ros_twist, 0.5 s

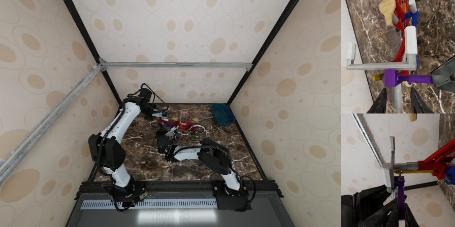R 348 129 215, 98 17 7, 3 25 -97, 9. L 399 148 230, 33 -37 -87, -88 22 -42, 33. Camera -55 63 793, 65 -1 -76, -1 -100 1

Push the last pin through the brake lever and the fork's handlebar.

right_twist: {linear: {x: 0.001, y: -0.001, z: 0.003}, angular: {x: 0.01, y: 0.00, z: 0.00}}
right_gripper: {position: 0.000}
left_twist: {linear: {x: -0.009, y: 0.005, z: 0.020}, angular: {x: 0.00, y: 0.00, z: 0.00}}
left_gripper: {position: 0.034}
